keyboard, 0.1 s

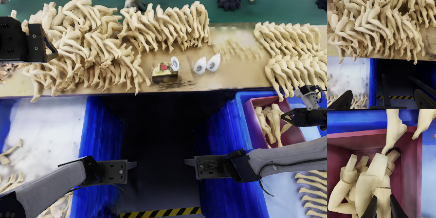R 512 557 162, -18 94 30, 98 16 9, 18. L -287 267 219, -4 90 44, 100 0 8, 92. Camera 571, 2 95 32, 100 -2 0

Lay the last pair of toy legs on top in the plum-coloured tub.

R> x14
